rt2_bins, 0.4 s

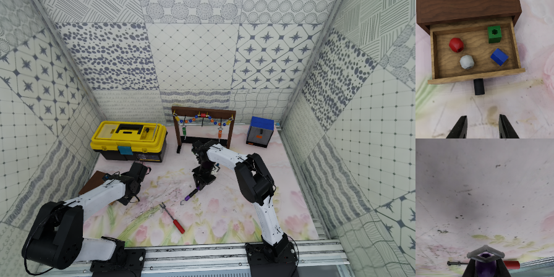R 283 -18 51, -30 27 -92, -72 -70 3, 17. L 257 334 65, 27 51 -82, 89 -46 1, 32. Camera -97 -28 876, 64 -4 -77, -4 -100 2

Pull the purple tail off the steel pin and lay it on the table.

0 129 128 127 128 128 128 251 123 99 148 127 131 75 158
